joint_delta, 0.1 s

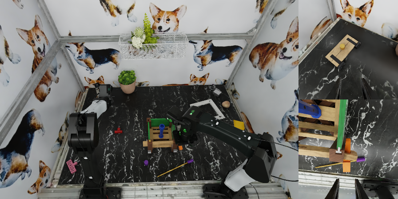R joints 46 90 80 -78 1 39, 195 -104 159, 3 0 -100, 13 -99 0, 26. L joints 0 115 82 -11 -22 -22, 535 357 117, 66 37 -65, 50 -87 2, 32. Camera -130 61 891, 64 -1 -76, -3 -100 -1

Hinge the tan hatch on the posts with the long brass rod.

R500500500500500500499 L527586607447494486500
